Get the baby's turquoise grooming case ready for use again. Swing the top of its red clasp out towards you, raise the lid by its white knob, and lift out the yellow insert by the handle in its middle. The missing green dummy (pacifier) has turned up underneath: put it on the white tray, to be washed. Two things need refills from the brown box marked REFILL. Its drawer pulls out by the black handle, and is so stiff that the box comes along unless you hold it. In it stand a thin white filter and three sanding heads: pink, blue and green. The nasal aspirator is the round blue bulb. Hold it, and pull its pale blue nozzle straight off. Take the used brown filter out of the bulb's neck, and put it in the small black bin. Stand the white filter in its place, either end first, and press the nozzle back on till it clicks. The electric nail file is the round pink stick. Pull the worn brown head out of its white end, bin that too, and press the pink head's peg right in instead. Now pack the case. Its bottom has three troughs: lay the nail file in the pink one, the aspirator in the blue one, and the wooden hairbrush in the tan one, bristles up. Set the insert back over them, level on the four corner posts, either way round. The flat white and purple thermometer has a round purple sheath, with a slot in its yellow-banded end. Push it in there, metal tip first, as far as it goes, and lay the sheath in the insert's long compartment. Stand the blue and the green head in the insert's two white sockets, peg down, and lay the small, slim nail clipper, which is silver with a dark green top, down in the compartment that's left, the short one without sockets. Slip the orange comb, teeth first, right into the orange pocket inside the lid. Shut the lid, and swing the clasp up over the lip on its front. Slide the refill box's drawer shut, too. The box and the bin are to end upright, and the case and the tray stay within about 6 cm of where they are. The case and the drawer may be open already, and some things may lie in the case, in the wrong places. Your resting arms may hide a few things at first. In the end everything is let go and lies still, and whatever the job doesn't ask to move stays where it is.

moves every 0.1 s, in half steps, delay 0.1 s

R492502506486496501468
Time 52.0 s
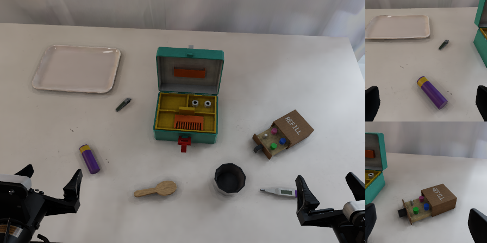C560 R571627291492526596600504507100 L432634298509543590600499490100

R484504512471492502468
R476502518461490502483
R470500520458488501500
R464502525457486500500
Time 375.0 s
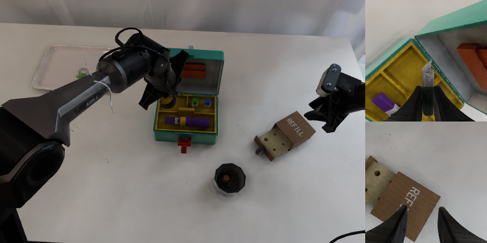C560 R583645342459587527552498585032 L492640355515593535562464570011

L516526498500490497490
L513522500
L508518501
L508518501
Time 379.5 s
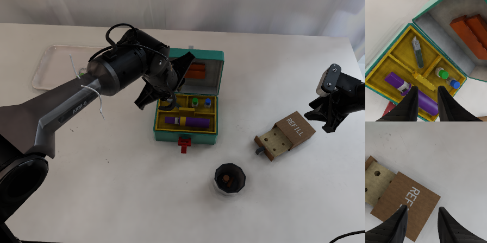C560 R583645342459587527552498585032 L494631347519593531575466557019

L497480490
L496486495
L498484497
L499484496
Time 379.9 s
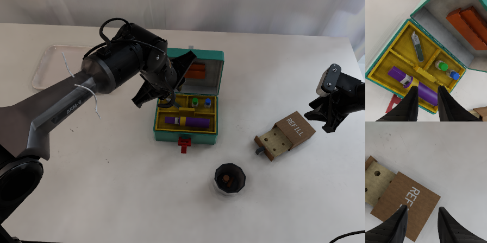C560 R583645342459587527552498585032 L494629346520593530577466554019

L498486497
L499490498
L500496500
hold
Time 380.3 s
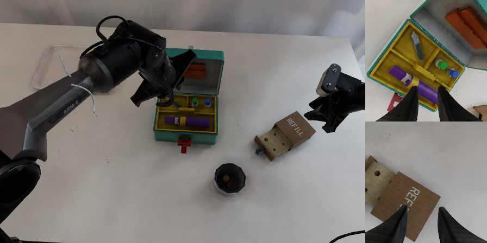C560 R583645342459587527552498585032 L494627345520593530577466553019

hold
hold
L498486504506512505540
L499472508514524512540
L500462513520534517540
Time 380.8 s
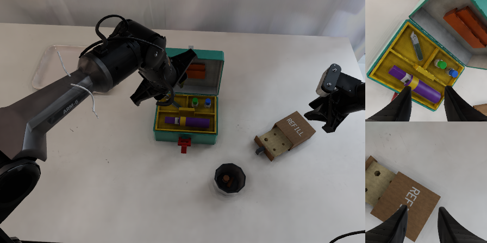C560 R583645342459587527552498585032 L494626345520593531579466551043

L498458514522538519527
L498462514523540520514
L500464513521542522500
L501470514521542524500
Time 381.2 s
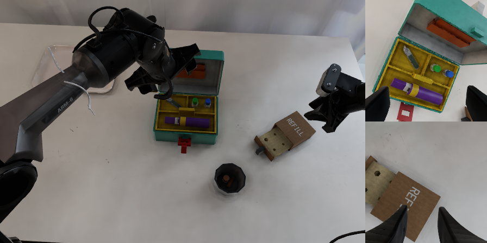C560 R583645342459587527552498585032 L493620348519591537590469530079

L501474514519542526500
L500480517518540527500
L502488519516540528500
L503498520514540529500
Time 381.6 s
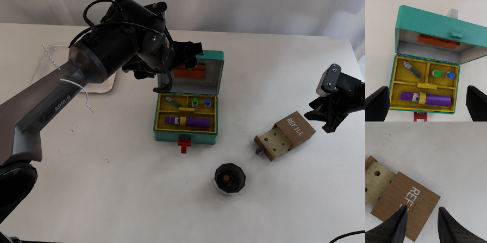C560 R583645342459587527552498585032 L493614351517589542597478505079

L502508523511540532500
L502512523510540533500
L502512523510540533500
L502512523510540533500
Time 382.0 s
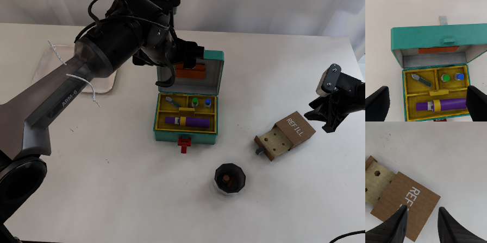C560 R583645342459587527552498585032 L493612355514588545598494482079

L504512525508540531500
L504514525508538531500
L502514526511538532500
L499512526511538532500
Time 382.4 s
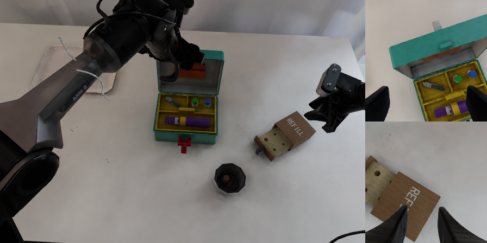C560 R583645342459587527552498585032 L493612359511588547591510461079

L502512526511538532500
L503510528511538532500
L503510528511538532500
L502512526510538533500
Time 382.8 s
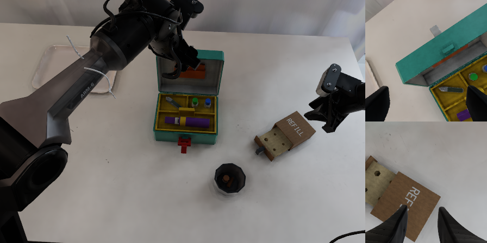C560 R583645342459587527552498585032 L493612362507586551578527443079

L502512526510538533500
L502514526508538531500
L502518526508538531500
L504524525510540530500
